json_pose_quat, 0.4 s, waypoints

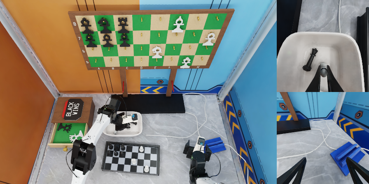R 371 -337 80, 87 -29 -39, -29 -96 6, 94. L 495 60 47, 6 -54 -84, -100 -8 -2, 15. Camera 4 -18 1129, 57 1 -82, 1 -100 -1
{"right": {"position": [0.371, -0.337, 0.080], "rotation": [0.106, 0.828, -0.105, 0.541], "gripper": 0.094}, "left": {"position": [0.495, 0.060, 0.047], "rotation": [0.187, 0.701, -0.653, 0.216], "gripper": 0.015}}

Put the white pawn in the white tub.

{"left": {"position": [0.489, 0.058, 0.037], "rotation": [0.198, 0.701, -0.653, 0.209], "gripper": 0.011}}
